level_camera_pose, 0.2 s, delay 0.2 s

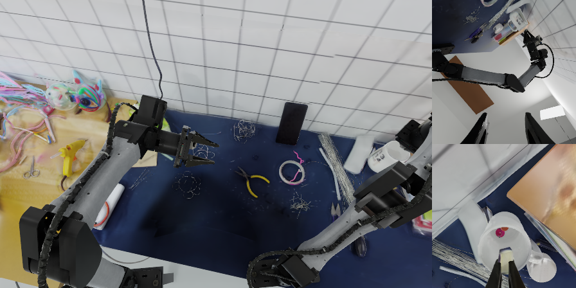R 586 667 336, 23 95 20, 66 0 -75, 10. L -10 562 263, 96 23 -14, 25 -58 78, 42. Camera 819, 0 89 46, 100 0 0
R647667334523595520566500425010 L498641316596523486525442578042

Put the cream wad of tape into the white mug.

R649673336522596518566500425005 L498641316596523485525442578042
